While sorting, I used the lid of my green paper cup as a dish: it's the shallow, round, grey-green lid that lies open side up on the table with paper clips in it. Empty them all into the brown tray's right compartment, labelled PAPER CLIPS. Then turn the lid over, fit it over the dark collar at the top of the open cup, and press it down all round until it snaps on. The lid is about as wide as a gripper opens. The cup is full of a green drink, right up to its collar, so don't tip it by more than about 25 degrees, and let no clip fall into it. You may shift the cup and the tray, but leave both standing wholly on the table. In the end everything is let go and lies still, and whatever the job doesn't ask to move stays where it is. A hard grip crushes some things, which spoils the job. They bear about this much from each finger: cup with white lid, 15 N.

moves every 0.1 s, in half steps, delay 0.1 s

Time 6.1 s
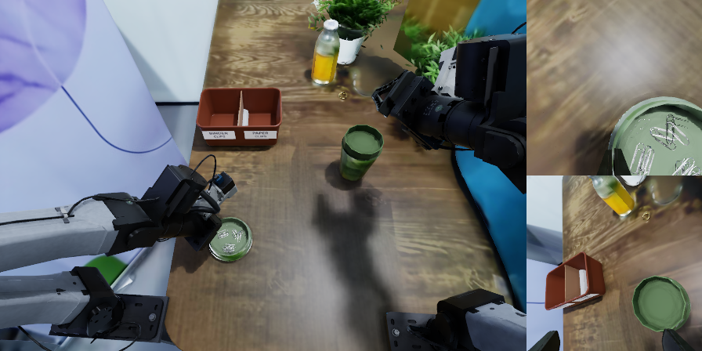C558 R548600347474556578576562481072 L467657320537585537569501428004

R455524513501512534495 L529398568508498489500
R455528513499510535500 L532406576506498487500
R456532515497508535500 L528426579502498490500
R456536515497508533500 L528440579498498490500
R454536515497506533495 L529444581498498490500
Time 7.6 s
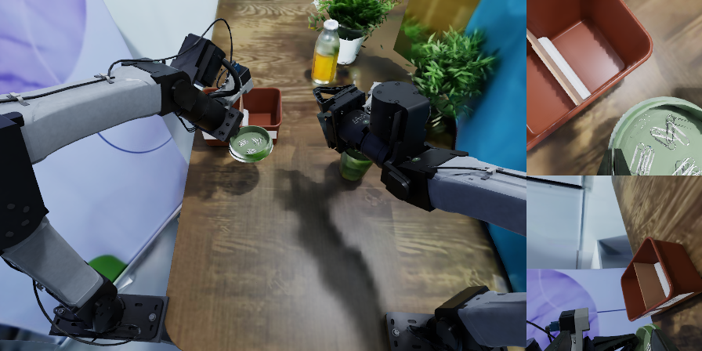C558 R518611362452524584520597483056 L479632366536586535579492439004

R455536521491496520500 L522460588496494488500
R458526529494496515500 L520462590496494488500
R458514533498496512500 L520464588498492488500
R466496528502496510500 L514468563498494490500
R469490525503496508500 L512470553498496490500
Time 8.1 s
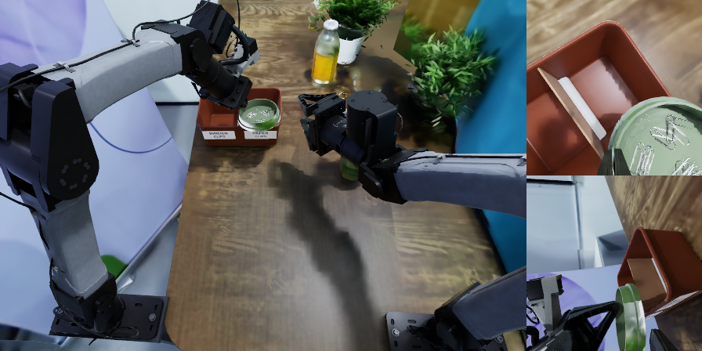C558 R512620367450526583514597478056 L483629382536587534581488443004

R471488525505496507500 L512470553498496490500
R470490527505496505500 L511470557500494490500
R473494520503496504500 L507476543499496492500
R476492518505498503500 L505476536499496492500
R478488514505498505500 L505474534501496492500
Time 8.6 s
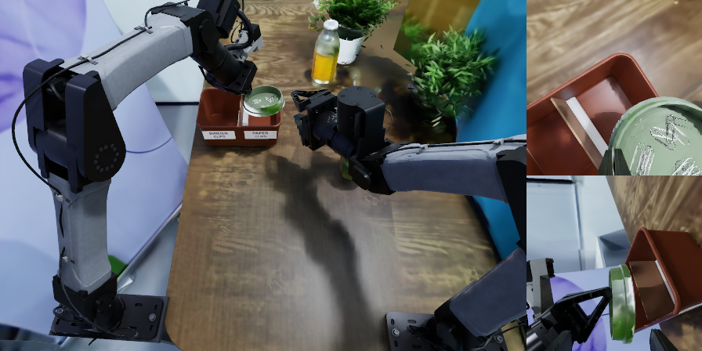C558 R510621371450525583513597478056 L485628389537587533582487445004

R478490514505496503500 L503476532501496492500
R480488513503496504500 L501478530499496492500
R480488513505496503500 L500480528499498492500
R480488513505498503500 L500480528501498492500
R482492513 L500480526501498492500
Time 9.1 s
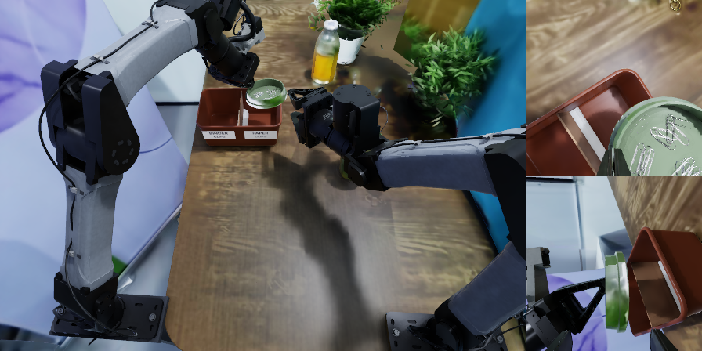C558 R508621372449525582512597478056 L486627394537587533583485446004

R481490509505498503500 L499480520501498494500
R483486507505496503500 L498482514499498494500
R485486506505496503500 L498482510499498494500
R487484506505498503500 L498482510501498494500
R487486506505498503500 L497484509501498494500
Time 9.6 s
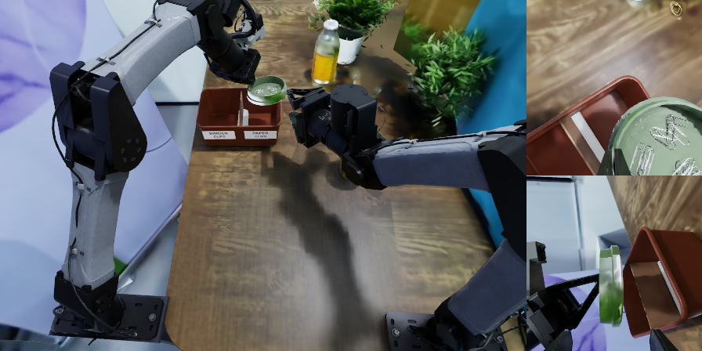C558 R508622373449525582512597479056 L487626395537587533583485447004

R488488504 L495484509501498494500
R492494501 L495486507
R496498501 L499490504
L500494500
L502496500
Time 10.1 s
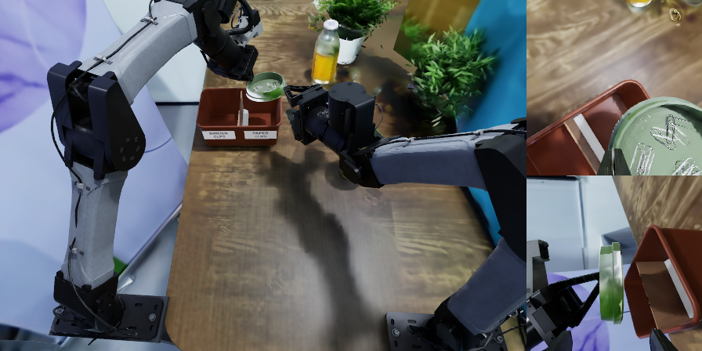C558 R506620374448523582512597480056 L486625397539586534583483447004

hold
hold
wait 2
R490502512
R481504521
R477506524
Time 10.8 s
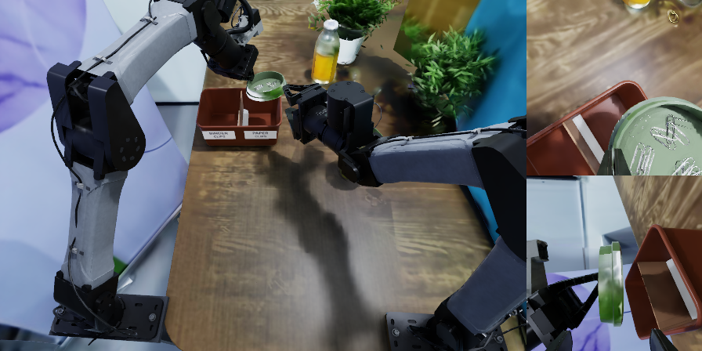C558 R505620375448522582511597481056 L486625397539586534583483447004

R483506519
R489506518
R493506517
R494510515
R494510515
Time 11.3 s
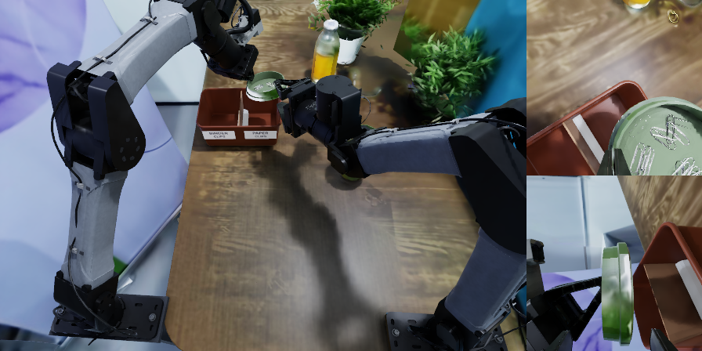C558 R501620379447521582511598482056 L486625397539586534583483447004

R494510515
R494510513
R499510506
R502510502
R504510499
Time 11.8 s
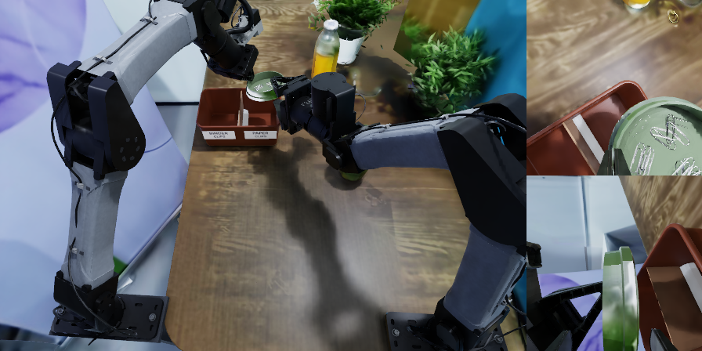C558 R499621382447521582510598482056 L486625397539586533583483447004

R504510499
R504510499496502499462
R504508499496502499462
R504506501498502498482
hold
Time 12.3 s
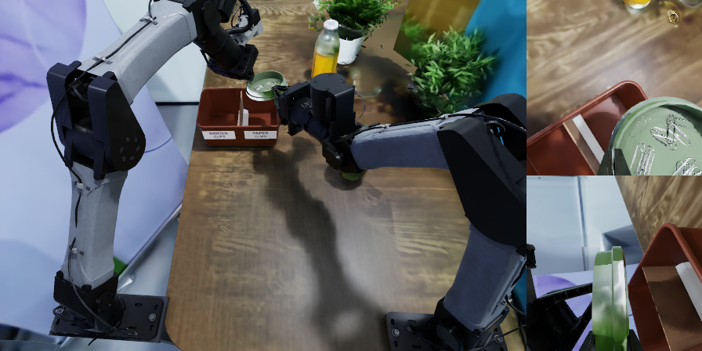C558 R499622381447522582511597480021 L486625397539586534583483447004

hold
hold
R502500502500500500507
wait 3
L500500500500500500520
L500500500500500500520
L500500500500500500511
hold
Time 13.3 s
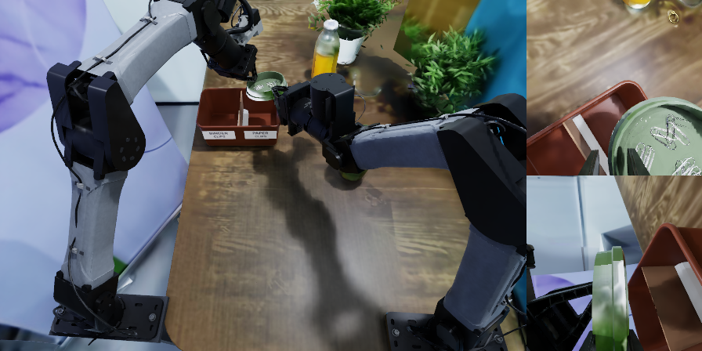C558 R499622381447523582511597480021 L486625397539586534583483447023

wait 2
L491482493
L481462485
L473442482507498503510
L467418483517496505510
R496500503505498493500 L458400480524494510519
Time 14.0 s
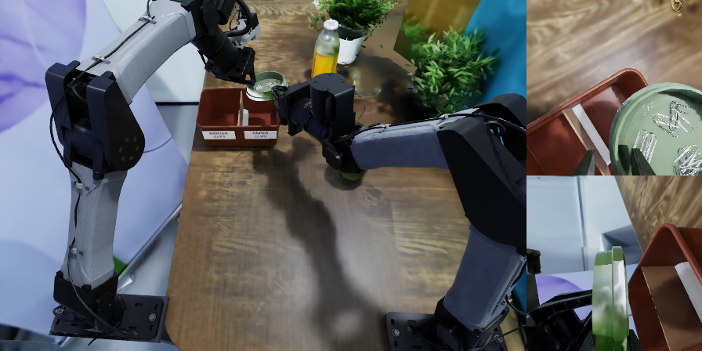C558 R499622381447523582511597480021 L484623394537587532584483448033

R493500505510496486500 L452402475527492516515
R489500508516494475500 L451422473523492521519
R489500508520494471500 L454440475518492526513
R489500506519494469500 L467464483511494521506
R488502504518494471500 L482478489508498513500
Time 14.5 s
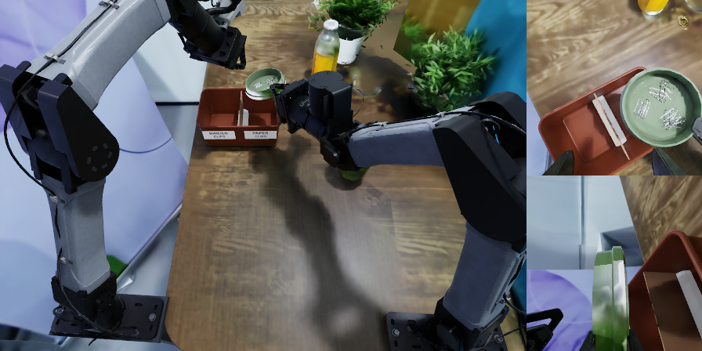C558 R499622383447522582520597487021 L476609391528586543588496452059

R490502502529488453500 L495478493509500507500
R492504499541484435500 L500478490507502505500
R493502497549480422500 L502478490507504503500
R493504497554478415500 L502478490507504503500
R493502497557478412500 L502480490506504501500
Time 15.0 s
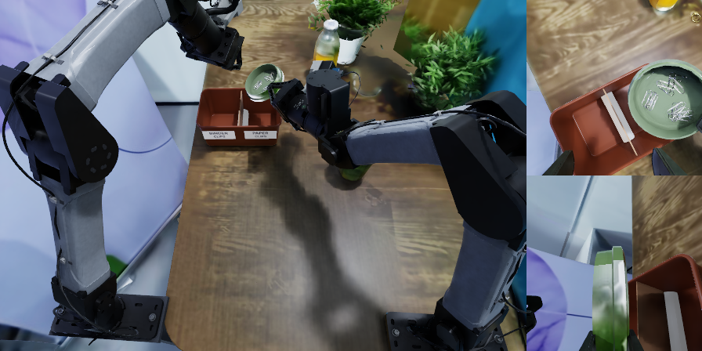C558 R498622384447522582550586508021 L474609391524586545589500454059

R493502497559478410500 L499486492
R493502497559476408500
R493500497559476408500 L500506502
R493500497559476408500 L502510502
R493500497559476408500 L503506504
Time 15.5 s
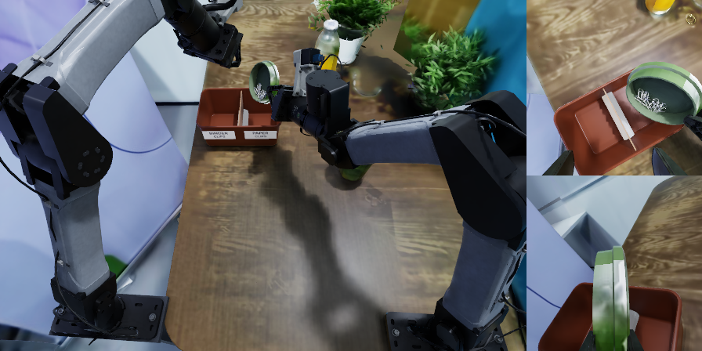C558 R499622384447523582583536543021 L474606389524585547588501452059

R493500497559476408500 L502506502
R493500497559476408500 L502504502
R493500497559476410500 L502504502
R493500497559476410500 L502504502
R493502495559476410500 L500504502
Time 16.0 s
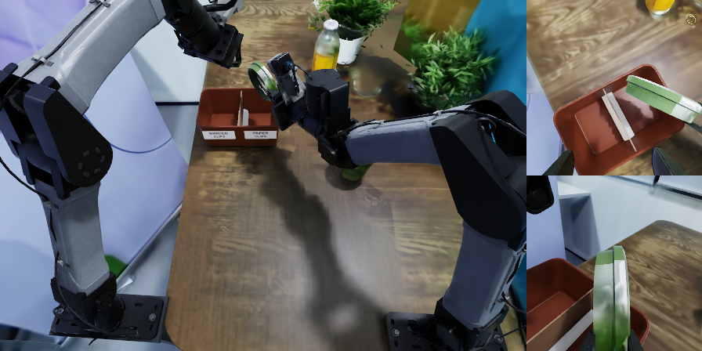C558 R499622384447523582579479557021 L474606389524585547588501452059

R493502495559476410500 L500504502
R493502497559476410500 L500504502
R493502497559476410500 L500504502
R493502495559476410500 L500504502
R493500495559476410500 L500504500
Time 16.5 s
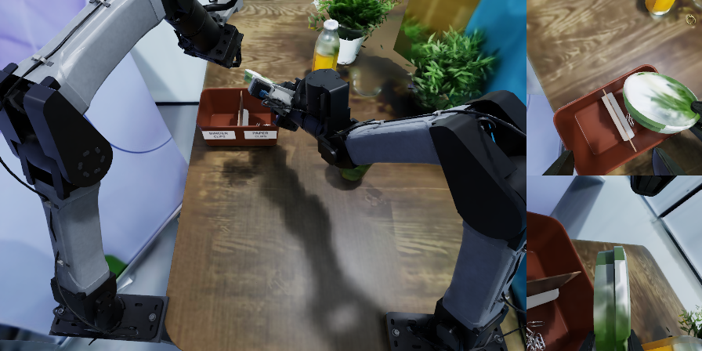C558 R499622385447523582544425550021 L474606389524585547588502452059

R516494483546482432500 L500504500
R536486470533488454500
R556482455524492470500 L500504500
R569468449521494481500
R575458450520496487500
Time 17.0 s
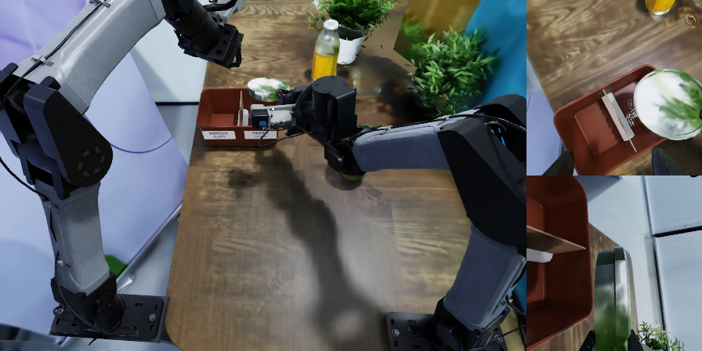C558 R503623381448524582508406533021 L474606389524585547588502452059

R575466446519494489500
R572480442516492487500
R570490441516492487500
R568492441516492487500
R568494441514492488500
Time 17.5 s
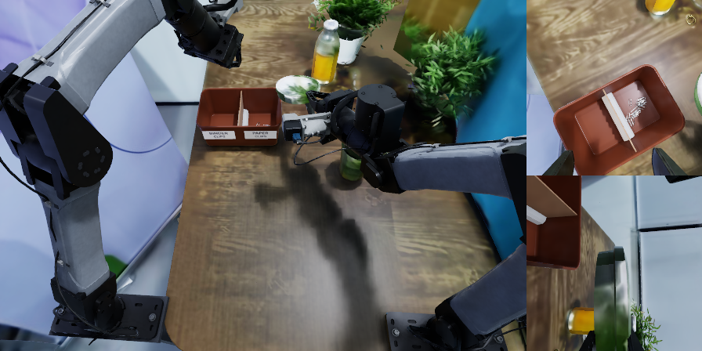C558 R521618372450518584501402522021 L474606389524585547588502452059

R568496441514492488500
R566496439514492488500
R563498438514490488500
R563500438514490488500
R561500438516490487500
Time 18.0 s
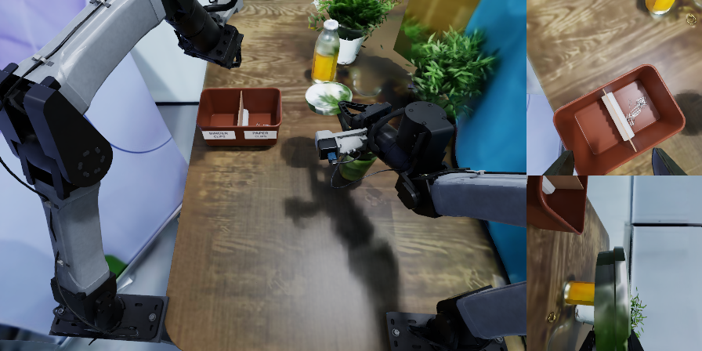C558 R535617364451515586494401515021 L474606389524585547588501452059

R557504439514490488500
R533506450511490490500
R527508453509490493500
R526512456509490493500
R531514455507492493500
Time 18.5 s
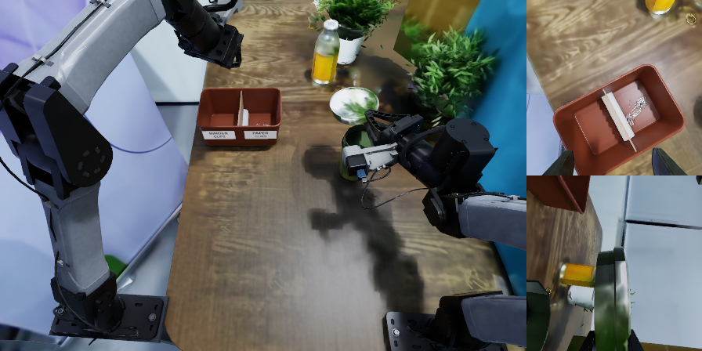C558 R547616358451511586489401507021 L474606389524585547588501452059

R518512461505492493500
R513512464505492495500
R511512468505492495500
R511516468503494495500
R508516470504494497500
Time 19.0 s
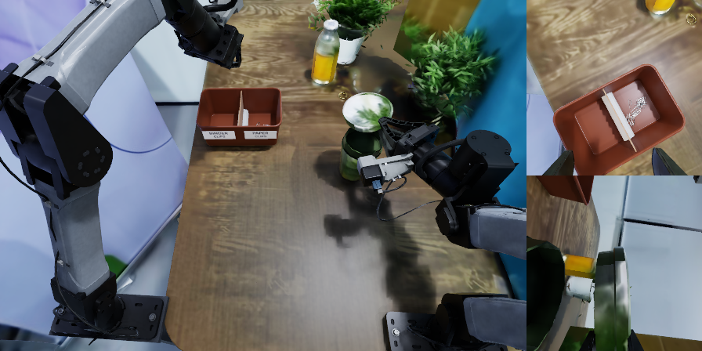C558 R552617354450510586485401503021 L474606389524585547588501452059

R508514470504494497500
R508516472502494498500
R508520472
R502518475
R499516478
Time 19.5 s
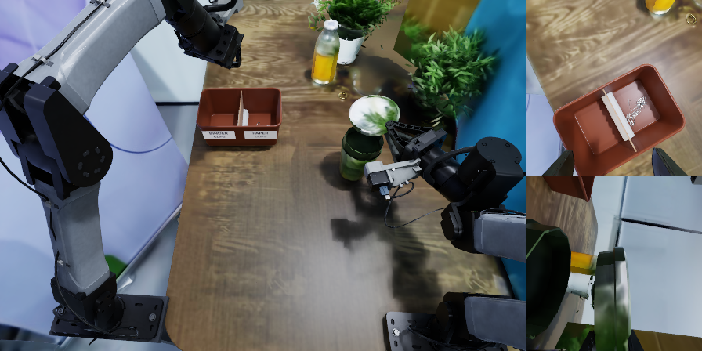C558 R555618352450508586484401500021 L474606389524585547588501452059

R497514478
R497514480
R497514480
R497514482
R498508486
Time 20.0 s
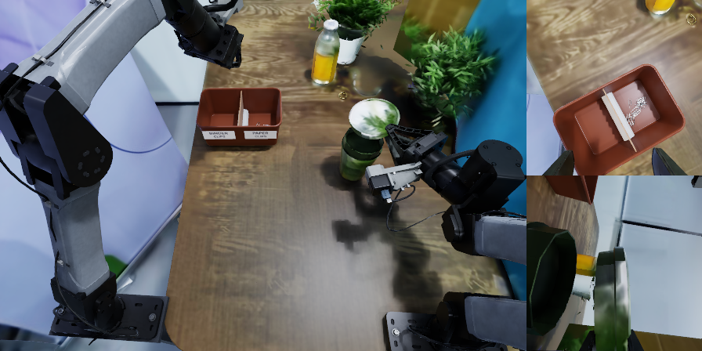C558 R555619351449509585484401501021 L474606389524585547588501452059

R499500492
R499498496
hold
hold
hold
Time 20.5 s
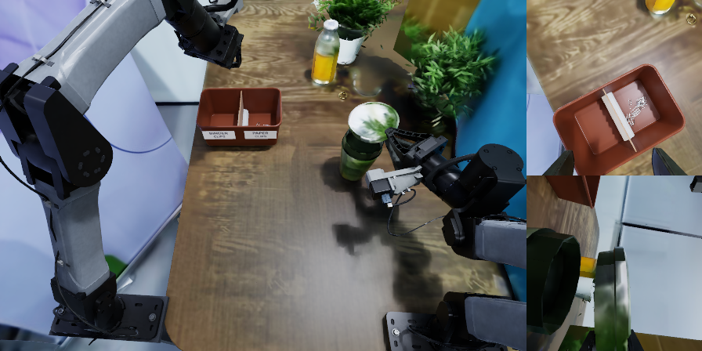C558 R555620349448509585484401500021 L474606389524585547588501452059

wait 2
L521504489502510500532
L543510475506520497532
L560510458509530495515
L570492443511538492500
L571464438516542487500
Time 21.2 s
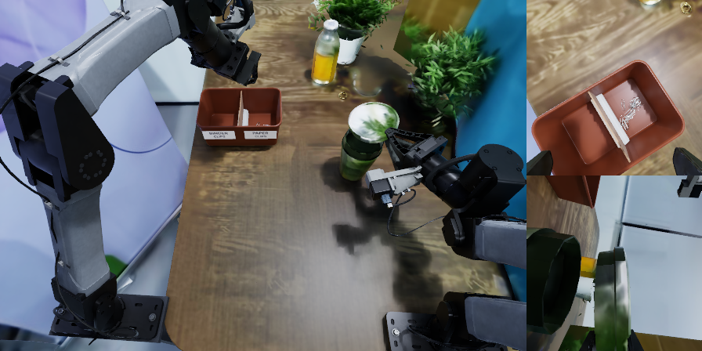C558 R555620349448509585484401500021 L481615388527586544584502446091

L572452440520542485500
L572458440518542485500
L571468438514542488500
L574472440514544486500
L574470440514544486500
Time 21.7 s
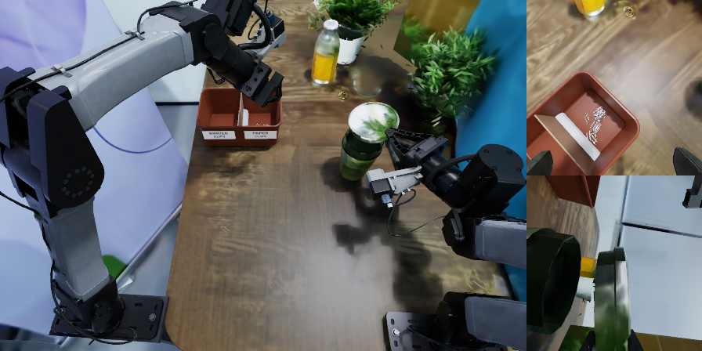C558 R555620349448509585484401500021 L495617379542580542569501427091

L571466438514544484500
L571464438514544484500
L571464438513544482500
L573464438513544482500
L573468436511544480500
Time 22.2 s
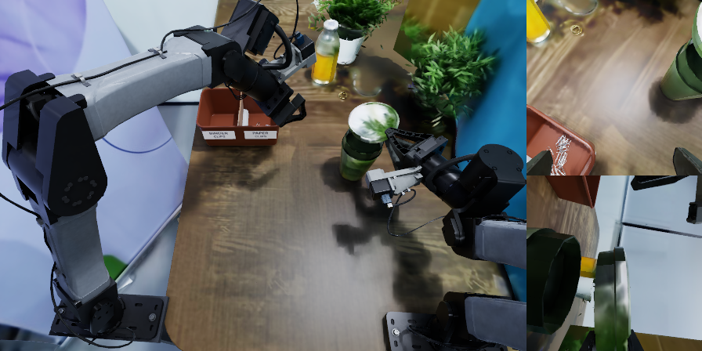C558 R555620349448509585484401500021 L509620370557575533549501413091

L573472436511544480500
L573478438507542483500
L572486442506540485500
L554490457504530489500
L552496470503524491500
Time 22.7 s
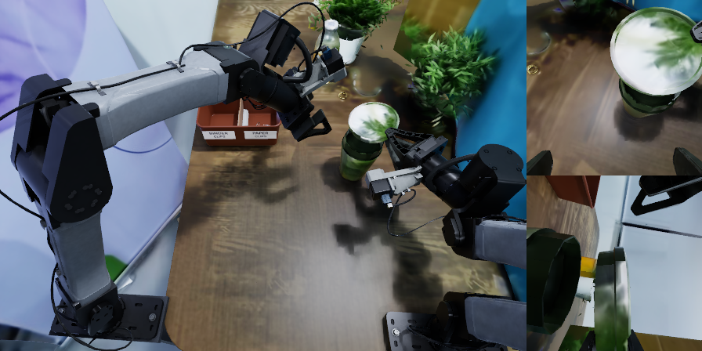C558 R555620349448509585484401500021 L523619361570568522528502404091

L551490478503518491500
L554486484505516491500
L546478485505514491500
L541472492507512491500
L538470496507508491500
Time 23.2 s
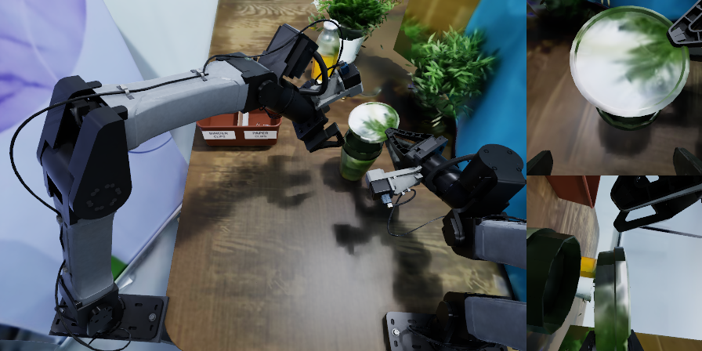C558 R555620349448509585484401500021 L530624357572568515520501402091

L536472496505508491500
L534474495505506493500
L532474495503504493500
L532474497503504493500
L530476497503504493500
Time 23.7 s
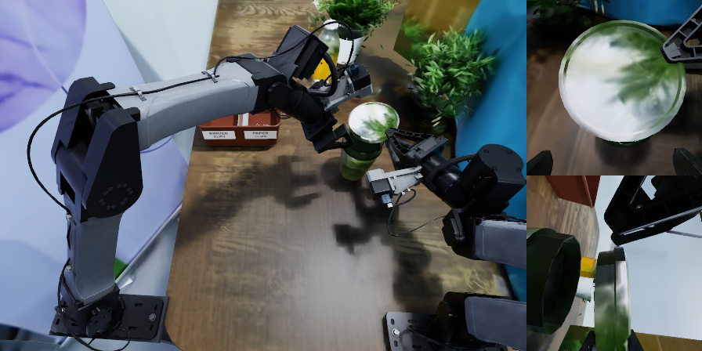C558 R555620349448509585484401500021 L535624357573566514517502402091

L522476499503502493500
L516476500503502495500
L514474500503502493500
L514472500503502493500
L514474500503502495500
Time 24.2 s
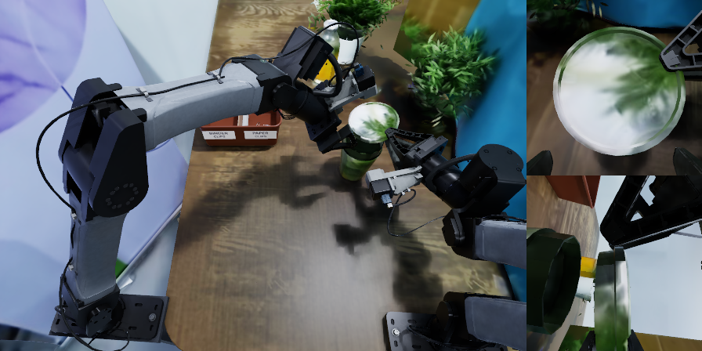C558 R555620349448509585484401500021 L537624357574566514517502401091

L512474500503502495500
L510478498
L504490497
L502494498
L501496496
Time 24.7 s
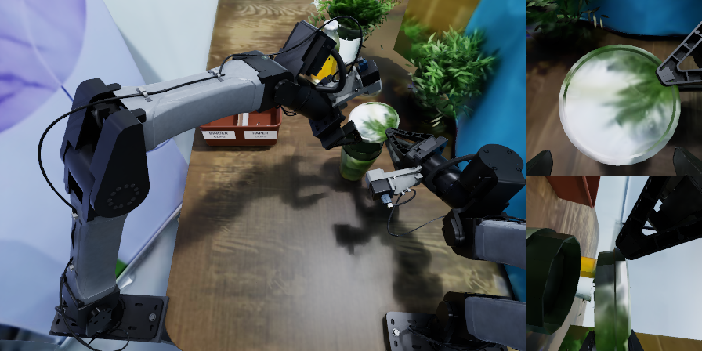C558 R555620349448509585484401500021 L538621357575564515516503401091

L500496498
hold
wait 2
L514506498
L524510496
L530516495
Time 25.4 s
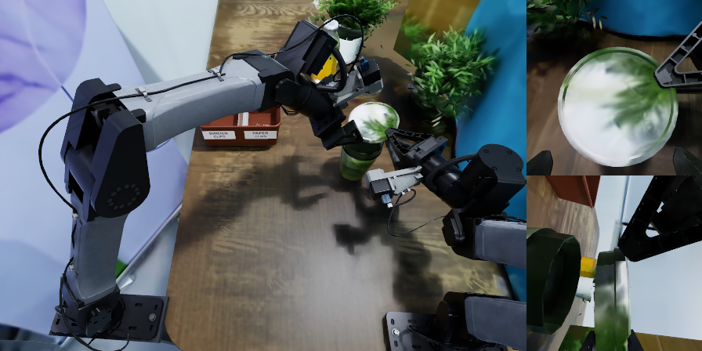C558 R555620349448509585484401500021 L539621357575564514516503401091

L526518500
L523512507
L518504509
L517504505
L517504503
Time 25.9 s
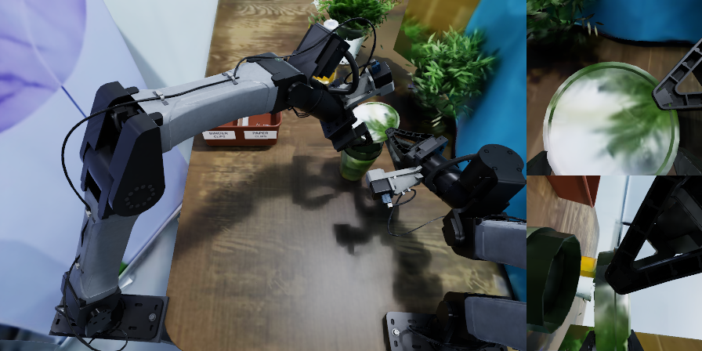C558 R555620349448509585484401500021 L544622357576564513515502401091

L514506502
L514506500
L514506500
L512506498
L510506497
